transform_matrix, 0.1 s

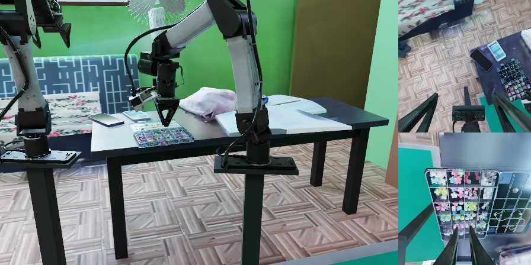R 183 -29 60, 3 7 -100, 92 39 5, 17. L 273 355 296, 45 -2 -89, 1 -100 3, 92. Camera -906 -213 393, 95 7 -32, 7 -100 0
right matrix: -0.397 0.917 0.030 0.183 0.917 0.394 0.067 -0.029 0.050 0.054 -0.997 0.060; gripper: 0.017
left matrix: 0.894 0.012 0.449 0.273 0.022 -1.000 -0.018 0.355 0.448 0.026 -0.894 0.296; gripper: 0.092

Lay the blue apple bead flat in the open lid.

right matrix: -0.395 0.917 0.049 0.176 0.918 0.392 0.065 -0.040 0.041 0.071 -0.997 0.062; gripper: 0.016
left matrix: 0.893 0.012 0.449 0.273 0.022 -1.000 -0.018 0.355 0.449 0.026 -0.893 0.296
